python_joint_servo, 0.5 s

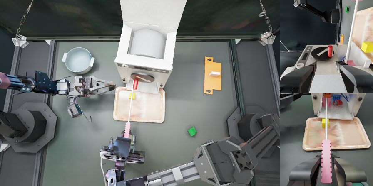R joints 19 55 -41 -50 103 117, -21 58 73, 77 -8 -63, -10 -100 1, 18. L joints 47 11 65 45 -80 83, 148 115 141, 4 -100 0, 1 0 -100, 39. Camera -5 0 703, 22 2 -98, 1 -100 -1
right.servo_j([0.339, 0.961, -0.718, -0.869, 1.798, 2.044])
right.gripper.move(0.018)
left.servo_j([0.814, 0.195, 1.139, 0.782, -1.403, 1.446])
left.gripper.move(0.039)

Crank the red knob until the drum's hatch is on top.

right.servo_j([0.160, 0.828, -0.520, -0.909, 1.649, 2.022])
right.gripper.move(0.000)
left.gripper.move(0.040)
